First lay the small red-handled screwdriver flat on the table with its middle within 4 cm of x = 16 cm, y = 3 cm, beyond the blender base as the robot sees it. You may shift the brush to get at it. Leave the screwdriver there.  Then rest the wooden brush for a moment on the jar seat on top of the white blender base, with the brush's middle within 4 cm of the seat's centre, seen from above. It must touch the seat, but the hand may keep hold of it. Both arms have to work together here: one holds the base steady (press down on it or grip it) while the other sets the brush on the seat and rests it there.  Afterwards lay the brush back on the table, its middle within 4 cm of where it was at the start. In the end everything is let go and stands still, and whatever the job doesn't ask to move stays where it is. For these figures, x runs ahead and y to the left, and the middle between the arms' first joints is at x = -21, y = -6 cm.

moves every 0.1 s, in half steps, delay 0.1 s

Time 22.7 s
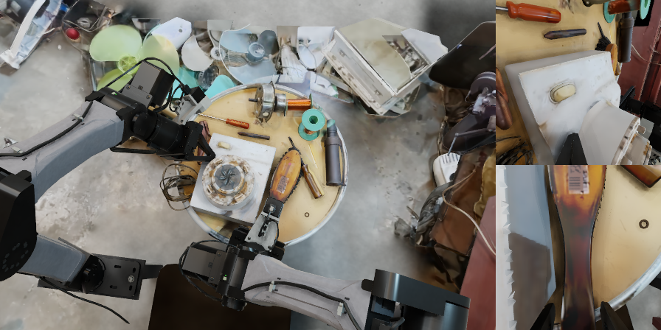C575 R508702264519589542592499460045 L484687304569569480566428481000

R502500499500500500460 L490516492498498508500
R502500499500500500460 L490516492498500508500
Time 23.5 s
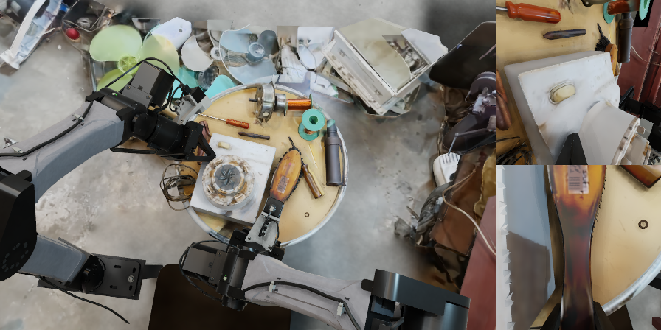C575 R509702264520589542592499460029 L484687304570569480566427481000

R504408484 L492522491498500508500
R496404486501502506490 L489522490498500508500
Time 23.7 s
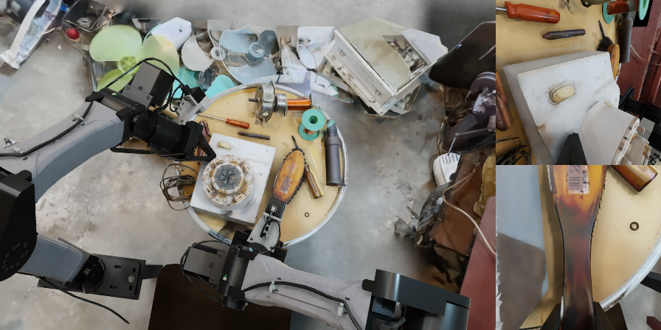C575 R510700264522588541592496460029 L485687304570569480566427481000

R496394486502502508490 L489522490498500508500
R504394484 L489522490498500508500
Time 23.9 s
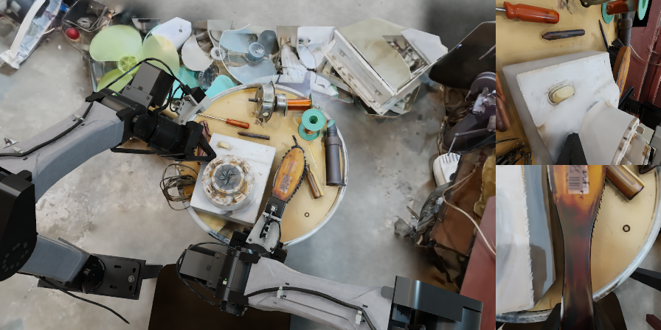C575 R509694263520588542592498460029 L485687304570568480566427481000

R507386484 L489522490496500509500
R504380484 L488522491497500511500
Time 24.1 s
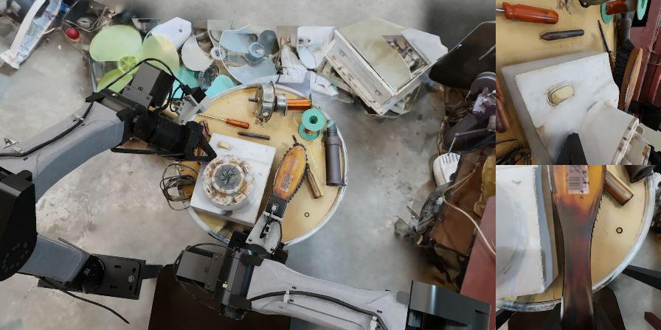C575 R509688263520588542592498460029 L485687304571568481565427481000

R507378484 L488522491497500511500
R511380484 L488522491497500511500
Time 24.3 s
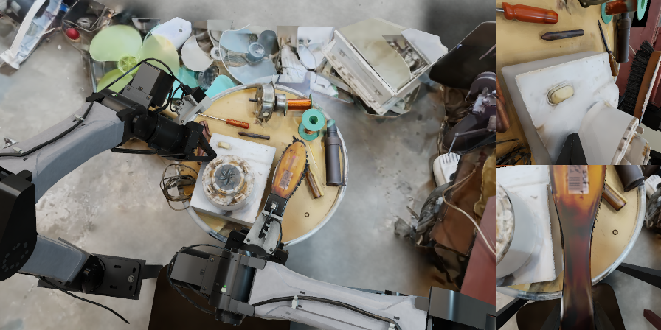C575 R508680262520588542592499460029 L485687304571568481565427481000

R492392491 L488522491497500511500
R471404499 L488522491499500510500
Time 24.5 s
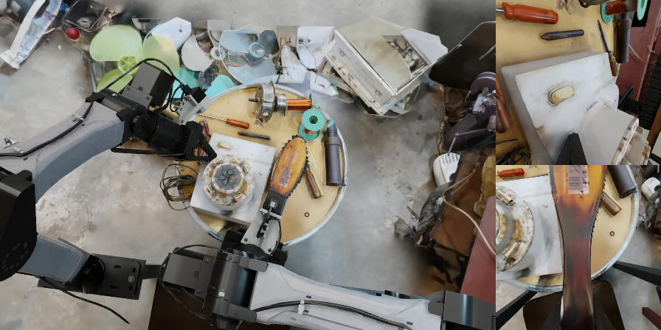C575 R507673262519588543592500460029 L485687304571568481565427481000

R457420502 L489520493499500510500
R446458507497500495490 L489520493499500510500
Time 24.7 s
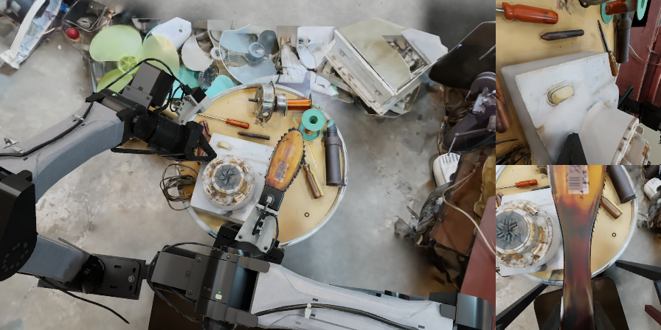C575 R503665263517589543591503459029 L485687304571568481565427481000

R441480510498500492490 L488522491497500511500
R433488512497500495490 L488522491497500511500
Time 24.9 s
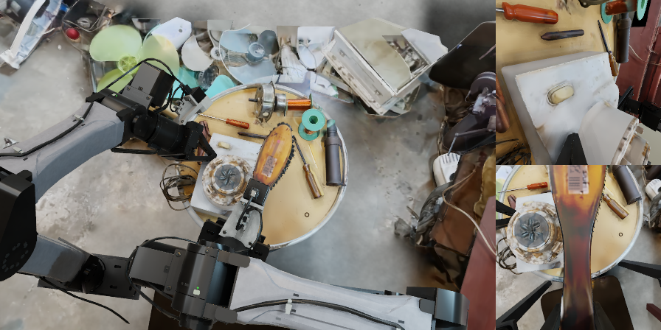C575 R497663265518589543591502459029 L485687304571568481565427481000

R433494512 L488522491497500511500
R443498511 L488522491499498510500
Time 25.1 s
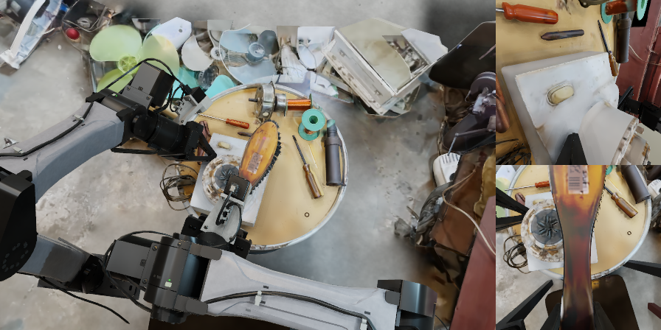C575 R491663266518588543591501459029 L485687304571568481565427481000

R457500507 L489520493499500510500
R470496504 L488522491497500511500
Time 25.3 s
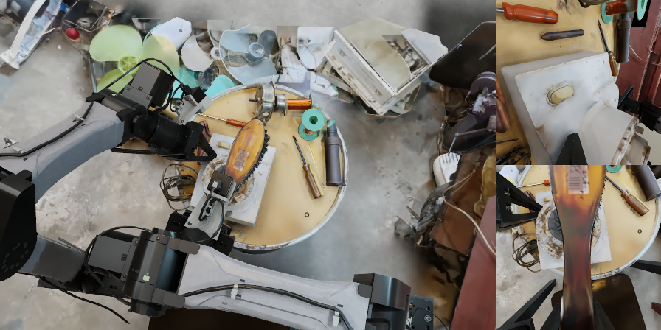C575 R486664268518588543591501459029 L485687304571568481565427480000

R484502500 L488522491497500511500
R496506498 L489522493497500511500
